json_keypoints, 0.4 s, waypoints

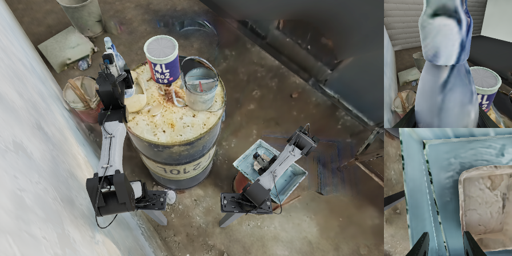R 237 -395 567, 18 14 -97, 65 -76 0, 41. L 411 296 1223, 98 17 -10, 17 -98 0, 61. Camera -181 -3 1861, 47 2 -88, 3 -100 0
{"right": {"points": [216.4, -412.1, 684.1, 217.6, -371.7, 567.1, 257.1, -417.8, 567.3]}, "left": {"points": [293.0, 275.1, 1234.6, 417.6, 255.8, 1222.6, 403.5, 335.9, 1222.6]}}

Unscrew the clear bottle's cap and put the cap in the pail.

{"right": {"points": [240.5, -391.9, 753.5, 242.5, -355.7, 635.2, 275.6, -405.6, 635.6]}, "left": {"points": [292.9, 275.5, 1234.0, 414.1, 275.9, 1222.2, 406.8, 317.1, 1222.3]}}
